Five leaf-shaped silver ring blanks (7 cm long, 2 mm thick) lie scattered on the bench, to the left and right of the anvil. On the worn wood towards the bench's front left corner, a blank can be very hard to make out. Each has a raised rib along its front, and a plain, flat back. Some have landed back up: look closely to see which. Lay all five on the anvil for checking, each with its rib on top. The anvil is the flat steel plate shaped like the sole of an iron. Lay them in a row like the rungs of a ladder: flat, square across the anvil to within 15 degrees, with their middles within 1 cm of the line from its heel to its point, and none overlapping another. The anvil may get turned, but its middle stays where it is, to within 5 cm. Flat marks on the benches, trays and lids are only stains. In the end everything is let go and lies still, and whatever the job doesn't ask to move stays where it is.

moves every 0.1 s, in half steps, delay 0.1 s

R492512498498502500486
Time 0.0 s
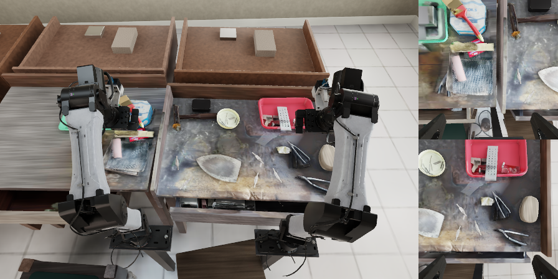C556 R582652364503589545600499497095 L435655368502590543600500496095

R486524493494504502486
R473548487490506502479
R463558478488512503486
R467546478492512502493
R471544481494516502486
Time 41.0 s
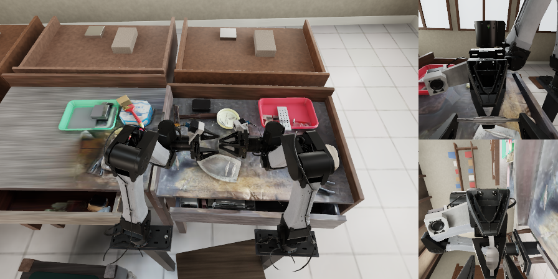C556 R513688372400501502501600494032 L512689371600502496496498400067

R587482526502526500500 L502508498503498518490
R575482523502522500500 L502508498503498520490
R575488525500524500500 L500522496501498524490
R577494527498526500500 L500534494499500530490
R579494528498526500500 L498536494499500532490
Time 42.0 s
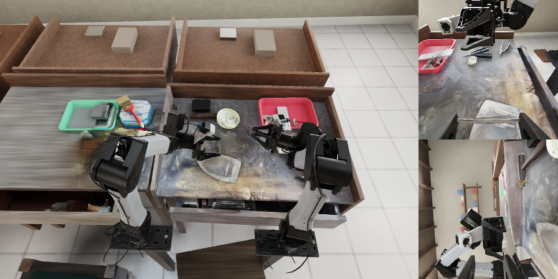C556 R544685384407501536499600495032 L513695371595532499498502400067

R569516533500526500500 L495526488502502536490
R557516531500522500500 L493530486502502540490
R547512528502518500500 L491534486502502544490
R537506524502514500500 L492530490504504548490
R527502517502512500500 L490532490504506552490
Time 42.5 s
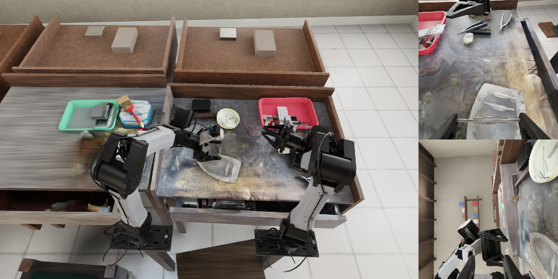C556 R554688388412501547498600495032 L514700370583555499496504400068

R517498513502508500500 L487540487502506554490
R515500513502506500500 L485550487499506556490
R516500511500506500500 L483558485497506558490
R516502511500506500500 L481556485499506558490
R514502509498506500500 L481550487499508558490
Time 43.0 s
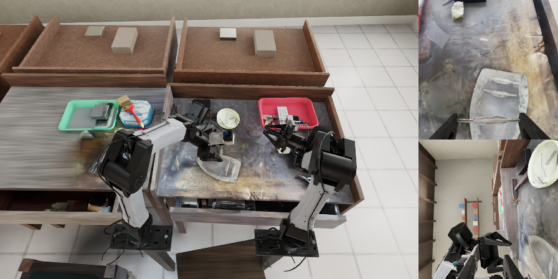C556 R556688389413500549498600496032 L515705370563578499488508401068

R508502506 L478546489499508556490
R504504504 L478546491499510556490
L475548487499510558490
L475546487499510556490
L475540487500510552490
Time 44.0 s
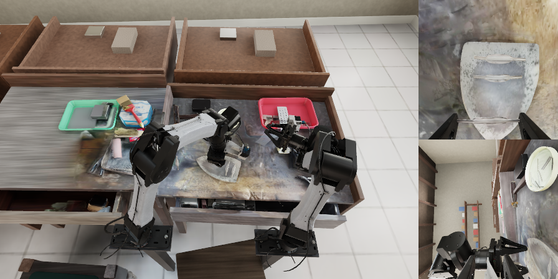C556 R557688390414501551498600495032 L515715370512599502471505405068

L477522485495504528490
L478516489495502520490
L482512489493500514490
L482510489493500512490
L486510489494500510490
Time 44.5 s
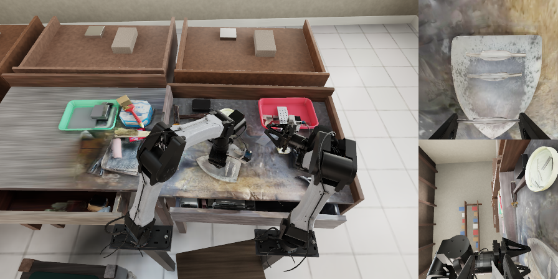C556 R557688390414501551498600495032 L514717369502600502468503405068

L488512489494500508490
L490512490494500506490
L494508492494500504490
L496502494
hold
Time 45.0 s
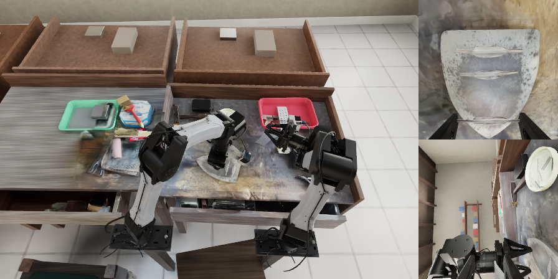C556 R557688390414501551498600495032 L512718368498600500468499405068

hold
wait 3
L504508500
L508516498500500496490
L510524498
L510530496
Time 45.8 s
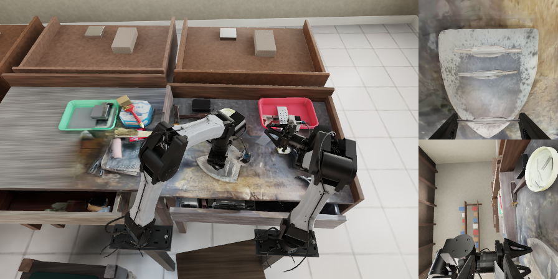C556 R557688390414501551498600495032 L513718368498600500468499405068

L506532492
L504534490498498498490
L502532492
L502528492
L502526494
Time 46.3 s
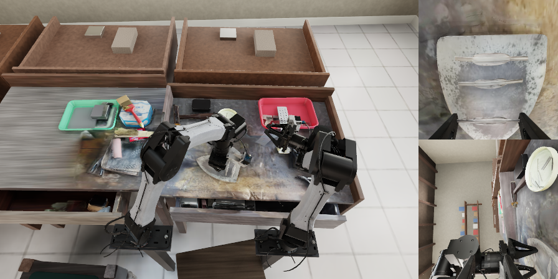C556 R557688390414501551498600495032 L514722368500600501467500406068

L502528492
L500526492
L498522490
L498518492
L498516492
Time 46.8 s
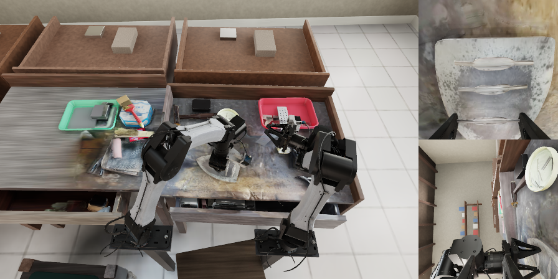C556 R557688390414501551498600495032 L514724369500600501467501406068

L498516490
L496516490
L498512492
L500506496
hold
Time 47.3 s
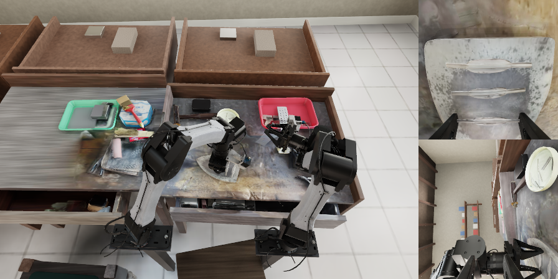C556 R557688390414501551498600495032 L514725368500600500467500405068

hold
hold
hold
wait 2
L498498500
L498498500500502500514
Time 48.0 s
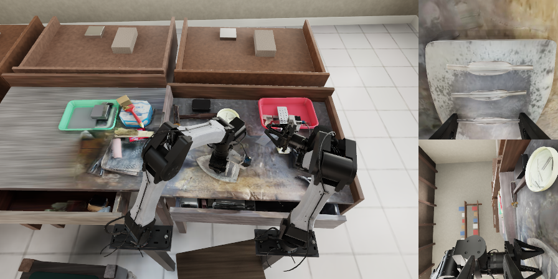C556 R557688390414501551498600495032 L514725368500600500468500405068

L498498500500502500513
L500496500500502500509
L500496500
hold
hold
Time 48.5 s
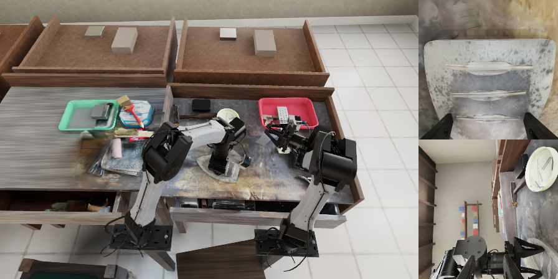C556 R557688390414501551498600495032 L514726367500600500468500405079

L500490500
L498482500
L492470496500492500500
L486458493502484500500
L474450489502470498500
L465444484504458496500
L453448480504450498500
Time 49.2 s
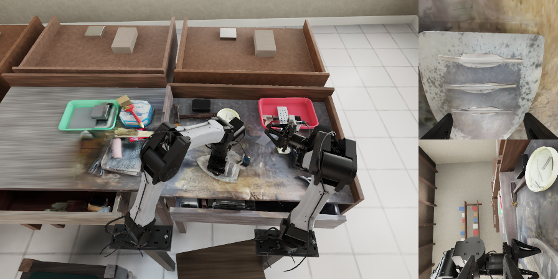C556 R557688390414501551498600495032 L512723365499600498474498403079

L449456480504444498500
L447466482502440498500
L445472484502438500500
L447476484504438498483
L449480484504438498483
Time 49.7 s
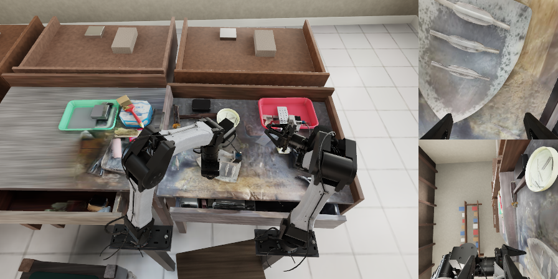C556 R557688390414501551498600495032 L503718359498600497504497400075

L449484486506436498479
L452486490506436496487
L452492492508436496481
L452496492508438496487
L456500492508440496487
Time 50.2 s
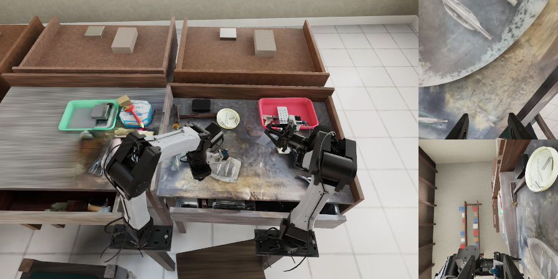C556 R557688390414501551498600495032 L492718353497600496538497408042

L462502496508444496494
L472500501508454496500
L478500505508460496500
L482500507510464496500
L484500507510468496500
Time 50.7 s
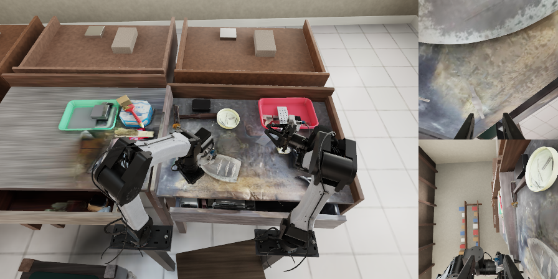C556 R557688390414501551498600495032 L485720349497600495561498421033

L484498507508472496500
L486496509508476496500
L486496509508476496500
L486498507508478496500
L488496509508480496500
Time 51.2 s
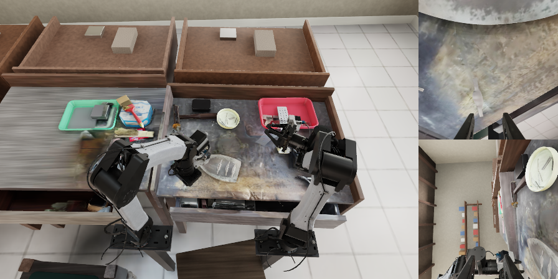C556 R557688390414501551498600495032 L482722347498600495571498430033

L493494512508484498500
L497492514508488498500
L499492514508492498500
L497492514508494498500
L497492514508494498500
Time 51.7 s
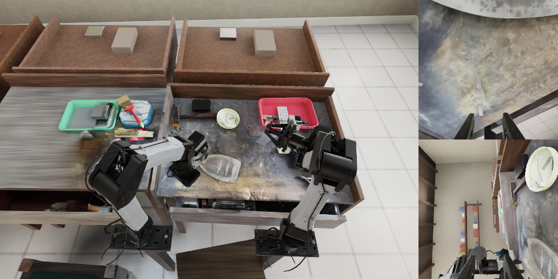C556 R557688390414501551498600495032 L481722347499600495575498434033

L497492512508496498500
L496494510506496500500
L496498506
L496500504
L496502502
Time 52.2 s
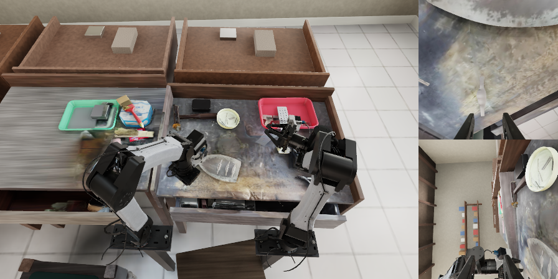C556 R557688390414501551498600495032 L481721348500600498576498435033

hold
hold
hold
hold
hold
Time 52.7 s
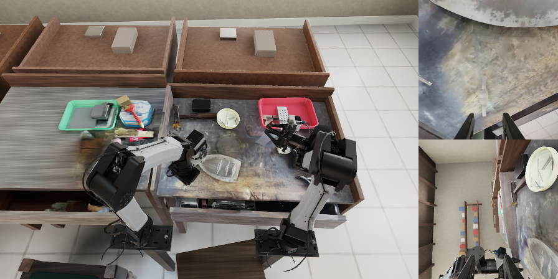C556 R557688390414501551498600495032 L481721349500600499576499436033

L498506500
L498512502
L498512502500502498500
L498516502
L498518504
L500516504
L500518504500506498500
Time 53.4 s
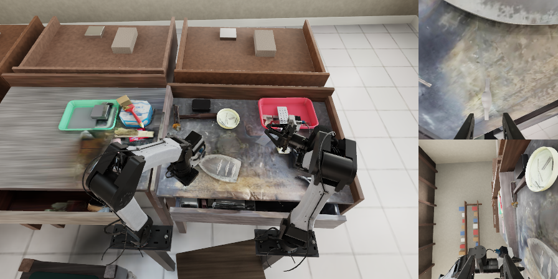C556 R557688390414501551498600495032 L480723349500600500577500437033

L500522502500506500500
L498522500498506500500
L500522500498506500500
L502522500498506500500
L502522500498506500500
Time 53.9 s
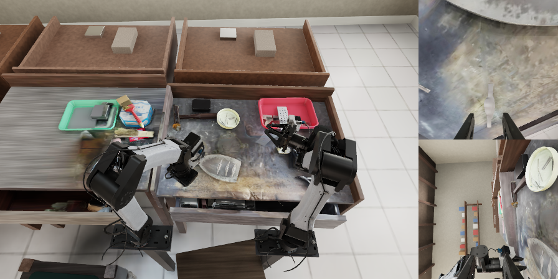C556 R557688390414501551498600495032 L479726350501600501577500436033

L502522498496506502500
L500522496494504504500
L498522494494504504500
L498518494494504504500
L500500500500500500500
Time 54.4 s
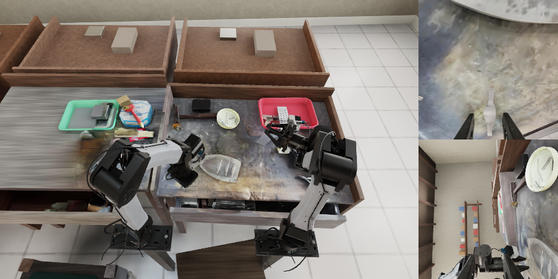C556 R557688390414501551498600495032 L479728350500600500577500436033

hold
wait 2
L500500500500500500467
L500500500500500500467
L500500500500500500488
L500500500500500500489
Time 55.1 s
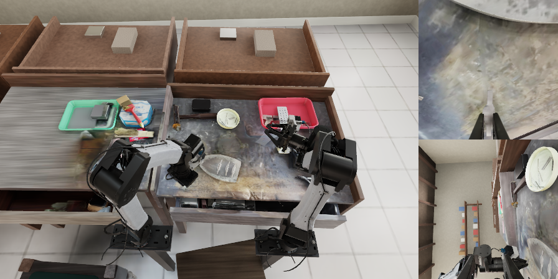C556 R557688390414501551498600495032 L479728350500600500577500436011

L500500500500500500489
L500500500500500500489
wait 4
R494498498506498498507 L500494500
R488496495510496496507 L500486500
R474494491521492489511 L504474502500496494490
R463496484527488485508 L508460504499492488490
R449496480537484480512 L516452511499484476490
R441496475543482476508 L525450515500478466490
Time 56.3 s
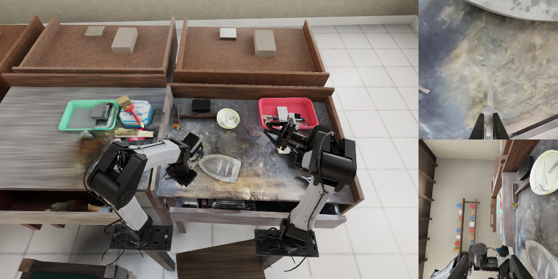C556 R555686390413500549503600505048 L478726350502600500578499438011

R439498471547482476512 L533452516498474458490
R441500469547482476508 L539454516496474454490
R441506469547482478511 L543454516494474450490
R441506469549482478507 L547454518494474448490
R441506469549482478511 L549454518494476446490
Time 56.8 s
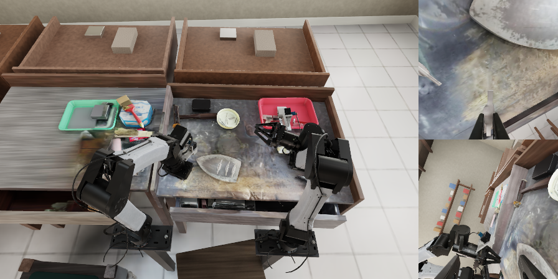C556 R545684386408500540515593534066 L480719353523597501586480453011

R443506469551482478508 L549454518495478444490
R443506469551482480512 L549454516495478444490
R443512469549482482508 L547454514493480442490
R443516469547482484512 L549452516493482442490
R445516470549482484508 L549448518491484440490
